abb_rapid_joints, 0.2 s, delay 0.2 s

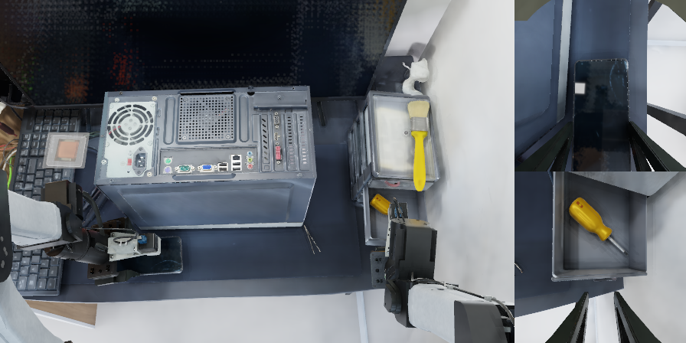R joints -4 83 7 12 12 -7, 210 -300 93, 42 -24 -88, -5 -97 24, 35. L joints 10 117 36 -12 27 99, 234 215 46, 3 -45 -89, -100 -4 -1, 74. Camera 43 -28 952, 38 -1 -93, -2 -100 0
T_ROB_R: MoveAbsJ [-3.9,82.9,7.2,12.2,11.9,-6.9], vmax, fine, tool0;
T_ROB_R: g_MoveTo 35.4;
T_ROB_L: MoveAbsJ [10.4,117.0,35.9,-12.1,27.0,98.6], vmax, fine, tool0;
T_ROB_L: g_MoveTo 74.0;

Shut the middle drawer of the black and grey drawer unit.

T_ROB_R: MoveAbsJ [-4.2,83.0,7.6,12.0,12.4,-5.9], vmax, fine, tool0;
T_ROB_R: g_MoveTo 35.5;
T_ROB_L: MoveAbsJ [10.2,116.9,34.5,-11.8,29.4,97.2], vmax, fine, tool0;
T_ROB_L: g_MoveTo 62.6;
